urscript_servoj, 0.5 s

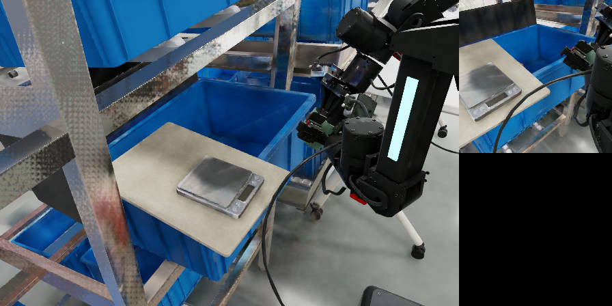R joints 27 101 59 -17 -15 62, 347 -20 187, 33 43 -84, 41 73 54, 34. L joints -26 126 30 87 28 33, 351 -14 181, 58 -81 -12, 74 46 49, 69. Camera 210 635 610, 38 -68 -62, -87 -49 0
servoj([0.4718, 1.7660, 1.0233, -0.2964, -0.2541, 1.0802]) # right
rq_move(154) # right
servoj([-0.4509, 2.1933, 0.5231, 1.5180, 0.4930, 0.5821]) # left
rq_move(52) # left

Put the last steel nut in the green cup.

servoj([0.4039, 1.5904, 0.9713, -0.4094, -0.2736, 0.9515]) # right
rq_move(155) # right
servoj([-0.4509, 2.1933, 0.5231, 1.5271, 0.4933, 0.5821]) # left
rq_move(73) # left
